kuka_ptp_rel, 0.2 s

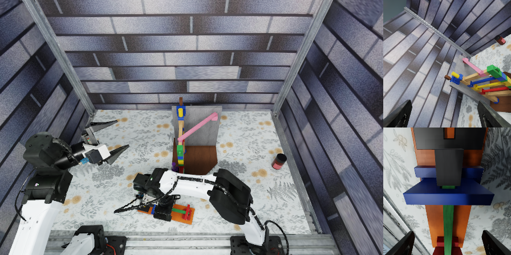R joints 69 117 90 -67 1 -9, 132 38 49, -3 -7 -100, 98 -21 -1, 87. L joints 2 47 56 -8 60 54, 237 168 407, 54 -84 1, -48 -31 -82, 83. Camera -122 -53 875, 64 0 -77, 0 -100 0

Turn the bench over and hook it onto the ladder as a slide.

R: PTP_REL {A1 -0.03, A2 0.14, A3 0.30, A4 -0.53, A5 -0.18, A6 -0.10}
R: GRIP(87.0)
L: GRIP(84.4)
